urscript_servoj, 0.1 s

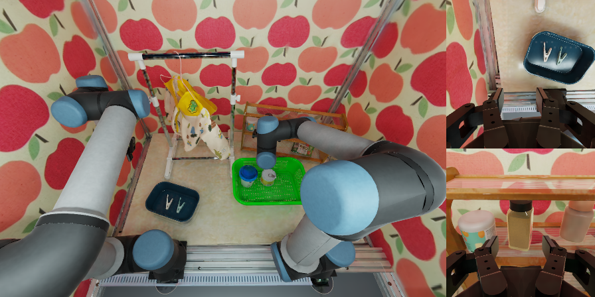R joints -169 -85 114 -8 113 -172, 537 -159 238, 92 -22 -32, -23 -97 0, 58. L joints -176 -105 104 -74 -89 4, 301 463 332, -26 0 -97, 0 -100 0, 44. Camera -137 63 893, 65 1 -76, -1 -100 -2
servoj([-2.9478, -1.4911, 1.9952, -0.1424, 1.9700, -2.9983]) # right
rq_move(81) # right
servoj([-3.0731, -1.8398, 1.8194, -1.2867, -1.5544, 0.0688]) # left
rq_move(123) # left

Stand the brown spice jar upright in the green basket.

servoj([-2.9793, -1.4087, 1.9197, -0.1515, 1.9551, -3.0046]) # right
rq_move(80) # right
